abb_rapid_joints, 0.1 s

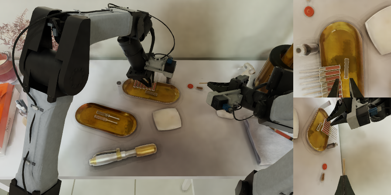R joints -22 92 26 33 -65 -100, 337 -201 112, 66 71 -23, 41 -8 91, 2. L joints -24 130 106 -61 20 84, 395 -14 58, -6 -35 -93, -95 32 -6, 18. Camera -81 -2 573, 62 0 -78, 0 -100 0
T_ROB_R: MoveAbsJ [-22.0,91.9,25.6,32.6,-65.2,-100.1], vmax, fine, tool0;
T_ROB_R: g_MoveTo 2.3;
T_ROB_L: MoveAbsJ [-24.4,129.6,106.2,-60.8,19.9,83.6], vmax, fine, tool0;
T_ROB_L: g_MoveTo 18.2;

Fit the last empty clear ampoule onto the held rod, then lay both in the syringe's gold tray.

T_ROB_R: g_MoveTo 0.0;
T_ROB_L: MoveAbsJ [-26.8,130.4,108.1,-60.9,19.6,80.8], vmax, fine, tool0;
T_ROB_L: g_MoveTo 17.7;
